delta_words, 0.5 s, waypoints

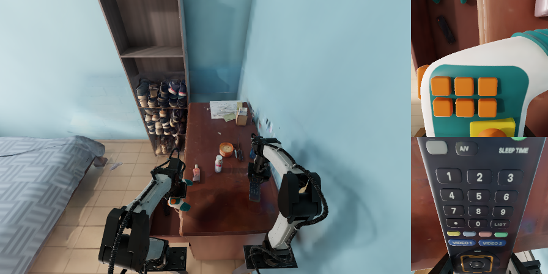R 253 725 398, -1 99 -12, 97 -2 -25, 50. L -145 763 343, 1 99 16, 100 -1 -4, 63. Camera 839, 0 72 70, 100 0 0

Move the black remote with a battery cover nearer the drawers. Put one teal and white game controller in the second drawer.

R left 126 up 22 near 29 tipaway 1 cw 20 tipleft 1 close 10 L left 103 down 42 away 48 tipaway 6 close 11
